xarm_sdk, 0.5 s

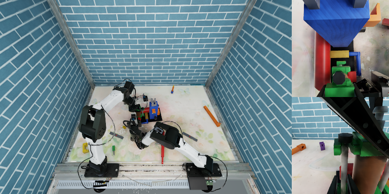R 357 128 74, 100 8 1, 8 -100 -1, 13. L 369 86 139, 8 -50 -86, -99 -13 -1, 36. Camera -123 35 861, 64 0 -77, 0 -100 -1
right.set_servo_cartesian([356.9, 127.9, 74.2, -52.8, -89.3, -122.7])
right.set_gripper_position(116)
left.set_servo_cartesian([369.2, 86.2, 138.9, -179.2, -30.6, -83.1])
left.set_gripper_position(325)

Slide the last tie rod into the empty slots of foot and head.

right.set_servo_cartesian([336.5, 123.6, 73.7, -54.6, -89.4, -121.9])
right.set_gripper_position(256)
left.set_servo_cartesian([367.3, 87.0, 134.2, -179.9, -29.4, -82.7])
left.set_gripper_position(0)
